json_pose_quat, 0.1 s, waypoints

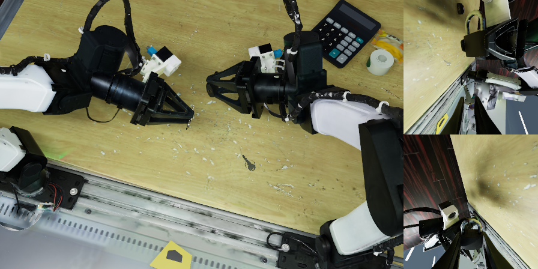R 240 -12 133, 2 94 -35, -22 -33 -92, 32. L 161 26 137, 3 -94 -34, 2 -34 94, 14. Camera -207 -111 854, 42 12 -90, 27 -96 0
{"right": {"position": [0.240, -0.012, 0.133], "rotation": [0.569, -0.815, 0.097, 0.053], "gripper": 0.032}, "left": {"position": [0.161, 0.026, 0.137], "rotation": [0.573, 0.819, 0.015, 0.006], "gripper": 0.014}}

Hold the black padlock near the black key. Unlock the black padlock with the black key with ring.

{"right": {"position": [0.243, -0.005, 0.182], "rotation": [0.675, -0.737, 0.030, 0.026], "gripper": 0.000}, "left": {"position": [0.179, 0.009, 0.189], "rotation": [0.684, 0.727, -0.041, 0.045], "gripper": 0.000}}
